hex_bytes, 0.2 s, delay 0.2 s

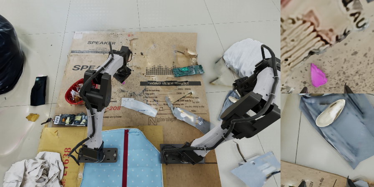R 509 689 298, 12 99 3, 30 -1 -95, 45. L -114 806 449, -3 100 4, 61 -1 79, 40. Camera 834, -1 92 40, 100 1 0

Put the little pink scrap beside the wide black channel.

8008008008008008008157F97FB81E8157F48018FC
